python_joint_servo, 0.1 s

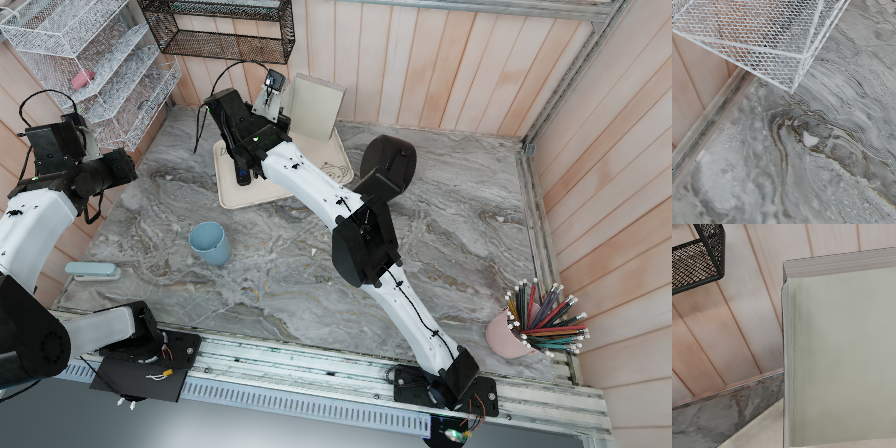R joints 53 146 146 -29 57 41, 491 113 245, 95 -11 -29, -19 -94 -27, 6. L joints 23 64 47 -20 -1 -5, 322 445 196, 72 33 -61, 45 -89 5, 65. Camera -109 -102 760, 53 7 -85, 14 -99 0
right.servo_j([0.930, 2.553, 2.555, -0.512, 0.986, 0.710])
right.gripper.move(0.006)
left.servo_j([0.406, 1.116, 0.813, -0.345, -0.014, -0.085])
left.gripper.move(0.065)

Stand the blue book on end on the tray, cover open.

right.servo_j([0.932, 2.547, 2.539, -0.510, 0.988, 0.710])
right.gripper.move(0.000)
